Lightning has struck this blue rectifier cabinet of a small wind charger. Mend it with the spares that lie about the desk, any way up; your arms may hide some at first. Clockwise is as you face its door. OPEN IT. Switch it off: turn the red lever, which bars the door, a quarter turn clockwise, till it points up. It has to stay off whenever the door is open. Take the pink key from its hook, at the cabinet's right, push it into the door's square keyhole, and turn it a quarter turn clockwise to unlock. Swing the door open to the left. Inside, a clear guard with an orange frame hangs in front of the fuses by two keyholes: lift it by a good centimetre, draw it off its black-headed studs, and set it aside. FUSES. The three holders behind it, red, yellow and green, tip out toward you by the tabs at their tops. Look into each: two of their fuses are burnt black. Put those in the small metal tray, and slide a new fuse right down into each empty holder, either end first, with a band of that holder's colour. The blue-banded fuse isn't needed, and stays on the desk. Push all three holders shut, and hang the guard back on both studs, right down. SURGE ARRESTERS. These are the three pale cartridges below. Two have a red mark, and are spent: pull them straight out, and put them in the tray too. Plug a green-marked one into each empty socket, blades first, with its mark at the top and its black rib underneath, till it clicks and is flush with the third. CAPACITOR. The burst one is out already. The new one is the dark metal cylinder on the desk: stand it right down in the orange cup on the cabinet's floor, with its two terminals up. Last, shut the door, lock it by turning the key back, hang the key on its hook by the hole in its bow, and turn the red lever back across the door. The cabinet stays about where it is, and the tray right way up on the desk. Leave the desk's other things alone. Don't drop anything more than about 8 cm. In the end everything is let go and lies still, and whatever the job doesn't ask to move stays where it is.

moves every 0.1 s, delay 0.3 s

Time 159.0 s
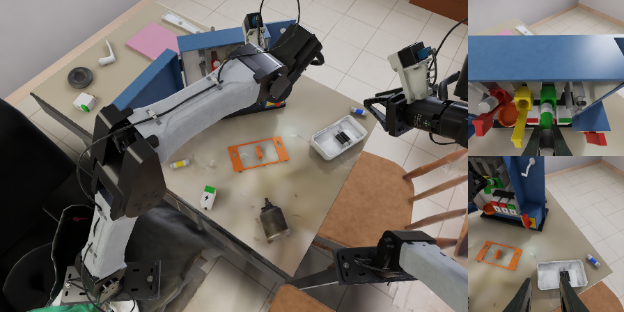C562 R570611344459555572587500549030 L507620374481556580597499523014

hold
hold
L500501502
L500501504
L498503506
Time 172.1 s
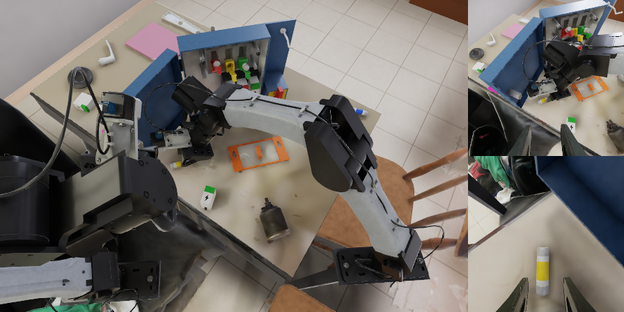C562 R465667337448584483468499595038 L464599307511558581599499488032

R505509499500502497500
R506509499500502497500
R505508499500502497500
R503505500
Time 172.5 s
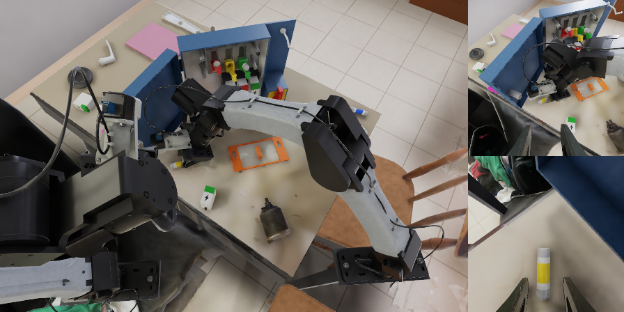C562 R465669337449584483468500595038 L464599307511558581599499488032

hold
hold
hold
hold
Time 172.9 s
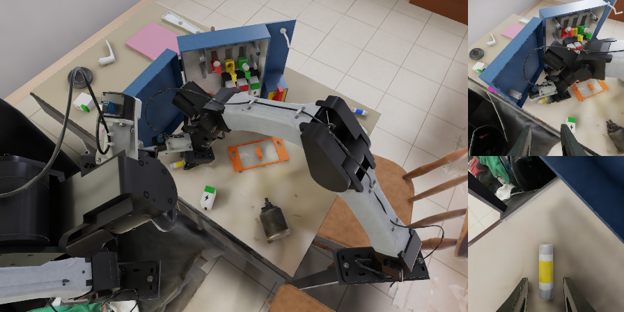C562 R466671336451585483469501595038 L464599307511558581599499488032

hold
hold
R500500500500500501463 L509504512501506500500
R500500500500500501463 L517508523503513500500
R501499499500500500487 L511516519501514507500
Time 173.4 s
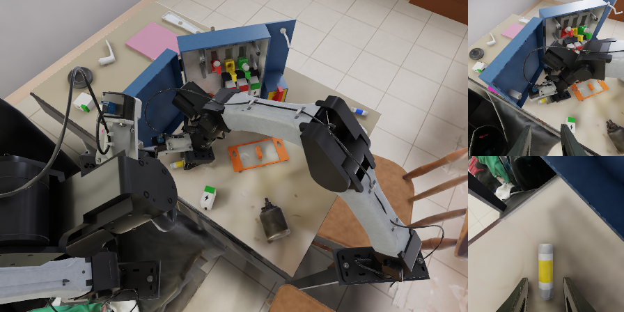C562 R466671336451586484470501595038 L464599307511558581599499488032

R501484499500500500488 L514527517499520514500
R501469499500500500488 L523528522500524511500
R499465500 L521527517499521511500
R504460505504498508490 L524531515498524512500
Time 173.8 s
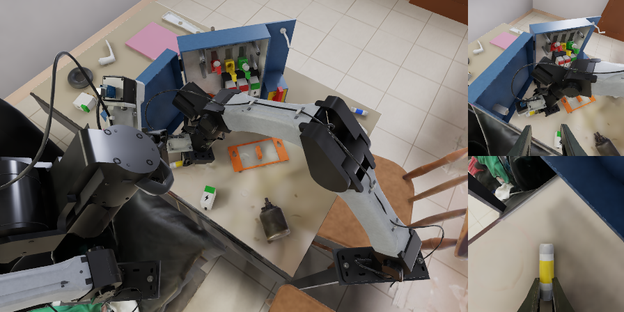C562 R466671336450585484470501595013 L469596314521551583598490482032

R511455508508496514490 L529529519499526508500
R513456505507496514490 L524529516498522508500
R520461505508494517490 L528533515497524508500
R525470502509491520490 L531531519499525506500
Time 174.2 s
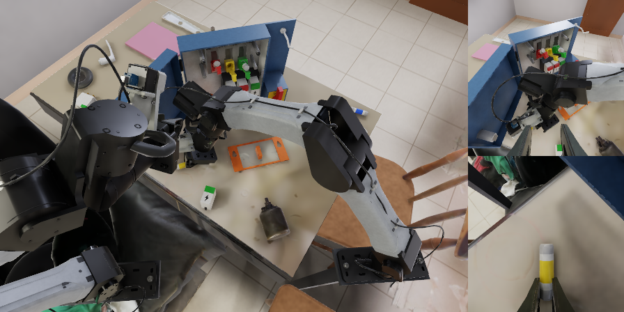C562 R469670334453587481469504595013 L474598322533547582594493466032

R524478498506491515490 L525527515499521504500
R524475498507489517490 L517526503497516505500
R523472499509488521490 L510520496496511504500
R528468498510486524490 L505516496497506502500
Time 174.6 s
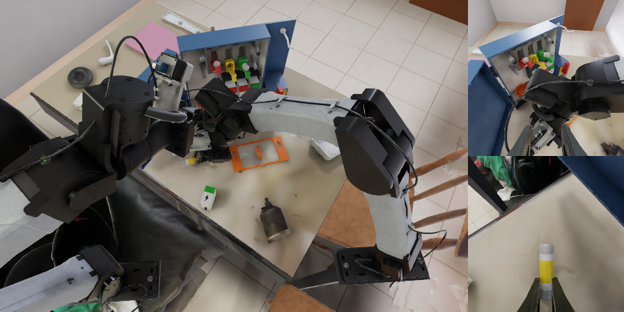C562 R477664335443581486466492594013 L482603332546547576586498449032

R528465499511486525490 L502515498497504502500
R526462499511485525490 L501515498497502502500
R525461498511484525490 L501515499497502502500
R523456500512484526490 L500513499498501501500
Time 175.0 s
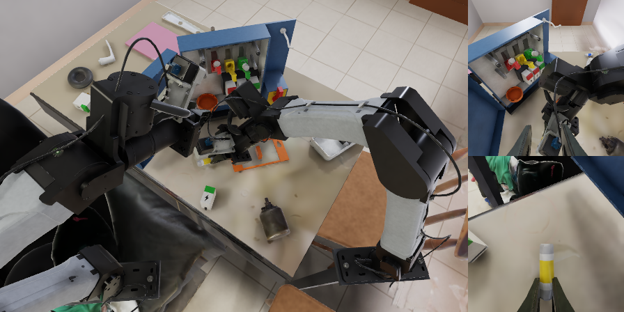C562 R486662335431571486461479590013 L485605332552548571581499441032

R521452500512484526490 L500508500
R517445502512484525490 L500504500
R513440505513485525490
R509445504511487521490
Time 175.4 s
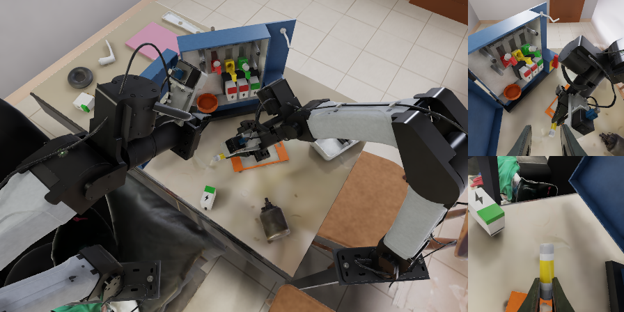C562 R495656336419556484458463583013 L485608331553550569580499440032

R502442507510489518490
R495435512510491517490
R492432516511493516490
R495444512509495513490
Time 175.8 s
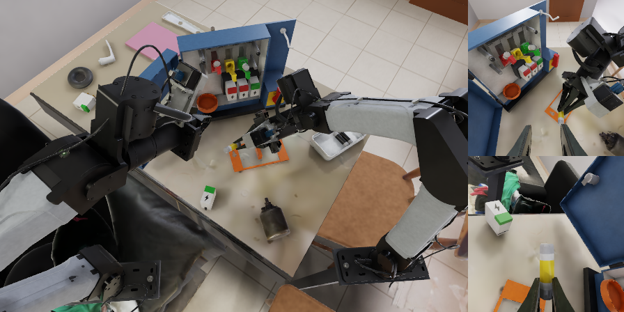C562 R500646337413543478457452576013 L486609331553550569580499439032

R494452509508496510490
R492456508506496508490
R490456508506497508490
R490462507506497507490
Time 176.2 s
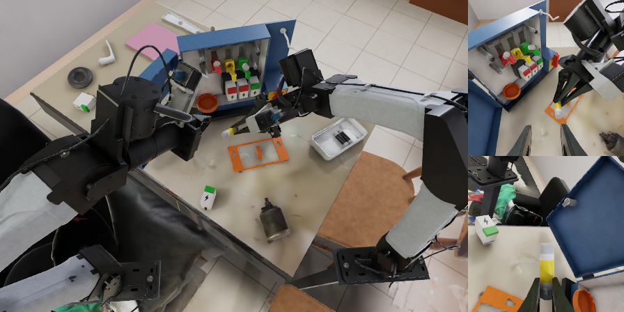C562 R498634340410536475458444572013 L486609331553550569580499439032

R492470505504498505490
R493475503503498505490
R493478503502498504490
R494478503501498504490
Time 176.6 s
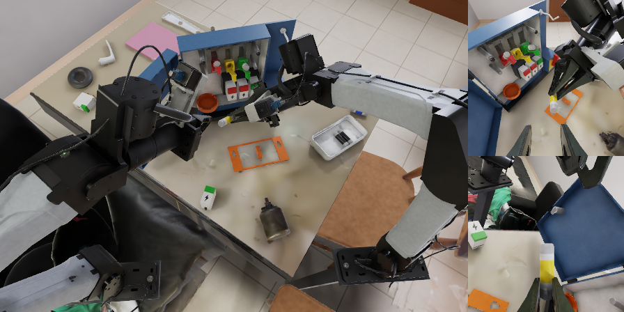C562 R496626343409534475459440569013 L486609331553550569580499439032

R493477504501498504490
R493478504501498504490
R494481503501498503490
R495483501501498503490
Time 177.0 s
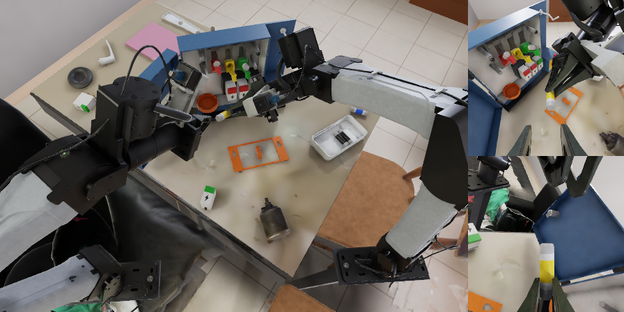C562 R495623344409533476460439568013 L486609331553550569580499439032

R496485501501498503490
R496486501501498503490
R497486501501498503490
R497486501501498503490
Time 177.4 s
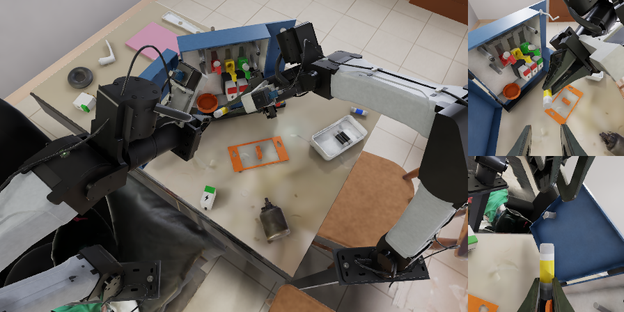C562 R494622344409533475460439568013 L486609331553550569580499439032

R498488500501498503490
R499493499
R499497499
hold
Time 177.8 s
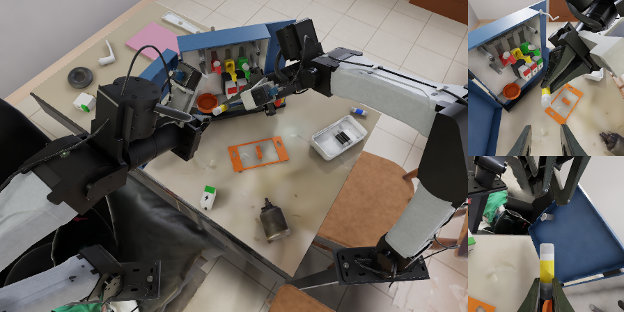C562 R493619345409532475460438567013 L486609331553550569580499439032

hold
hold
hold
hold
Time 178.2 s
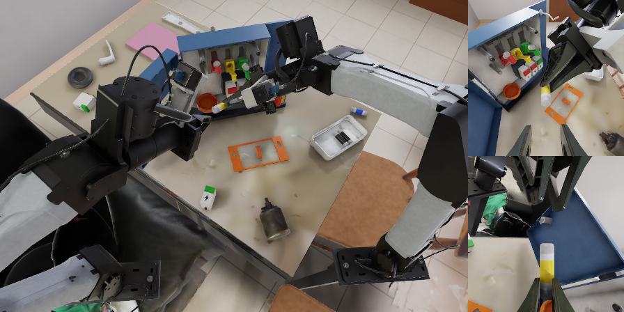C562 R493618345408530474460437567013 L486609331553550569580499439032

L505504506
L509508513500499500500
L512513516
L511516514
L509512511
L507509509
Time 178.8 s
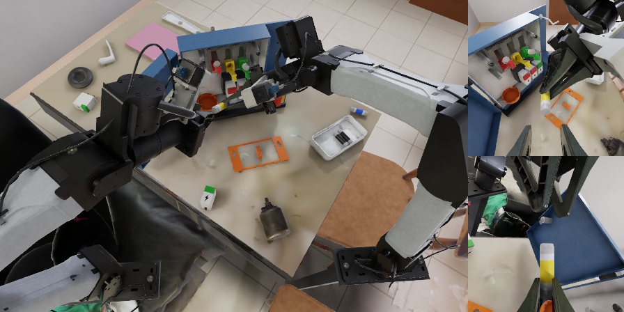C562 R493618345408530474460437567013 L487609333553548569580499439032

L506508508
L505507508
L504506506
L503506506
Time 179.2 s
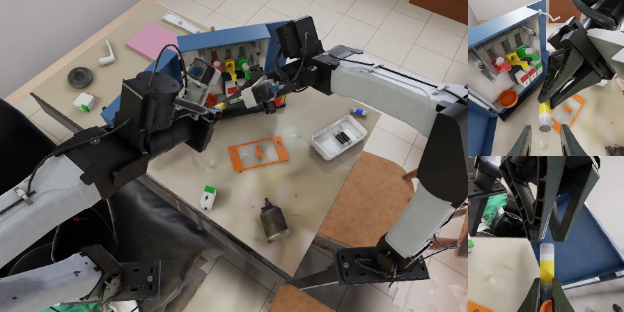C562 R493618345408530474460437567013 L491613338553549569580499439032

L503505507500498500500
L503506508
L502506505
L500505503
